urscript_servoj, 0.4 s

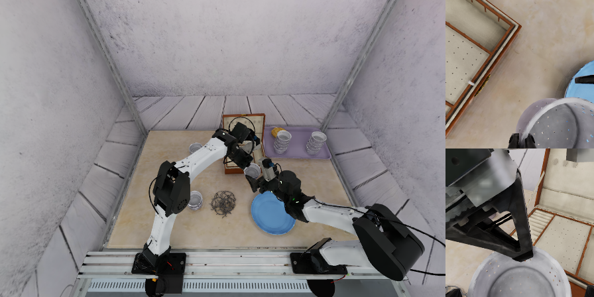R joints 33 76 25 36 -3 -1, 325 -86 168, 78 56 -27, 58 -81 0, 92. L joints -39 120 111 -54 17 9, 367 -54 165, 15 -48 -86, -80 -57 18, 5. Camera -121 50 851, 65 1 -76, 0 -100 -1
servoj([0.5815, 1.3281, 0.4299, 0.6357, -0.0564, -0.0091]) # right
rq_move(2) # right
servoj([-0.6799, 2.1019, 1.9323, -0.9402, 0.2952, 0.1533]) # left
rq_move(240) # left

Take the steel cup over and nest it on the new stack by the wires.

servoj([0.3384, 1.2656, 0.3552, 0.6428, -0.1970, -0.0459]) # right
rq_move(0) # right
servoj([-0.5266, 1.9227, 1.6484, -0.8555, 0.3252, 0.1796]) # left
rq_move(255) # left
